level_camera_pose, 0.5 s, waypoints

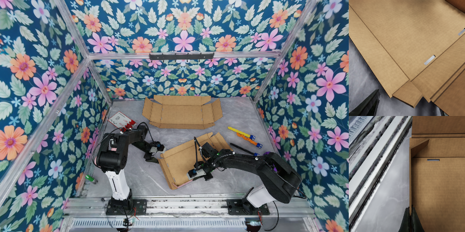R 96 876 238, -60 74 -30, -44 0 90, 3. L -99 892 376, 69 70 -21, -27 -2 -96, 79. Camera 910, -1 79 61, 100 2 0
R524719310440574470456500590003 L475723344569570479473498404079

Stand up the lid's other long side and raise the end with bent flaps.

R526721309443577471455500589000 L476723343566572481474497403085
